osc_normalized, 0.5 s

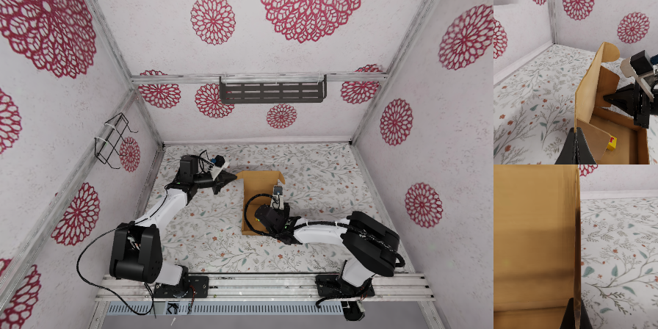R 311 -70 112, 91 -10 -40, -10 -99 1, 2. L 347 104 228, 31 -91 -29, -94 -34 4, 2. Camera -126 41 891, 63 1 -78, -1 -100 -2

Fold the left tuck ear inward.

[-0.003, 0.005, -0.001, 0.003, 0.000, 0.008, 0.35, -0.005, -0.006, 0.000, -0.002, 0.001, -0.003, 1.00]
